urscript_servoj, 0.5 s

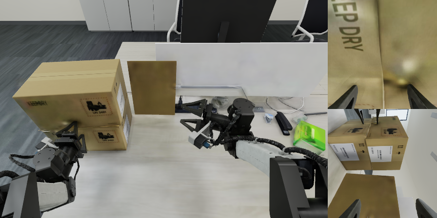R joints 2 104 61 43 -70 -91, 426 -55 244, 30 95 0, 0 0 100, 75. L joints 24 94 26 67 21 -89, 404 345 166, 100 5 -2, 2 -1 100, 74. Camera 4 -4 693, 71 3 -71, 3 -100 -1
servoj([0.0421, 1.8116, 1.0567, 0.7441, -1.2291, -1.5814]) # right
rq_move(51) # right
servoj([0.4263, 1.6413, 0.4487, 1.1747, 0.3734, -1.5607]) # left
rq_move(54) # left

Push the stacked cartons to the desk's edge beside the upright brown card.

servoj([0.0276, 1.8148, 1.0549, 0.7365, -1.2261, -1.5736]) # right
servoj([0.3615, 1.8117, 0.6785, 1.1322, 0.3215, -1.5680]) # left
rq_move(52) # left
